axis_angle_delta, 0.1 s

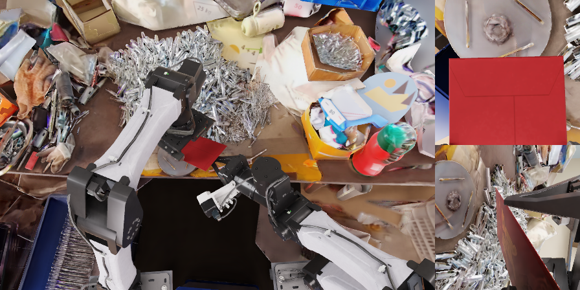R 278 4 159, 64 68 -37, 25 27 93, 0. L 334 62 138, -8 -8 -99, 73 -68 -1, 83. Camera 34 10 841, 39 -2 -92, -7 -100 0

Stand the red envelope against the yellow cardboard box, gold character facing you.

right position: -0.1 -0.1 -0.3; rotation: -0.76 0.61 0.21 0.5
left position: 0.0 0.0 0.0; rotation: -0.31 -0.95 0.00 0.1; gripper: 8.0
